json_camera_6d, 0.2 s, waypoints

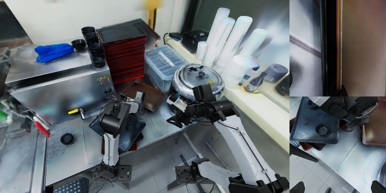R 138 89 630, -63 21 75, 47 -66 58, 86. L -42 60 984, 3 -2 100, 43 -90 -3, 6. Camera 829, 2 -65 -76
{"right": {"position": [0.138, 0.089, 0.630], "rotation": [-0.619, -0.721, -0.313, 0.474, -0.660, 0.583], "gripper": 0.086}, "left": {"position": [-0.042, 0.060, 0.984], "rotation": [-0.901, -0.434, 0.016, 0.434, -0.901, -0.029], "gripper": 0.006}}

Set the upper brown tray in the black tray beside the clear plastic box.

{"right": {"position": [0.138, 0.089, 0.630], "rotation": [-0.619, -0.720, -0.313, 0.474, -0.660, 0.583], "gripper": 0.087}, "left": {"position": [-0.044, 0.056, 0.986], "rotation": [-0.904, -0.428, -0.007, 0.428, -0.903, -0.037], "gripper": 0.008}}
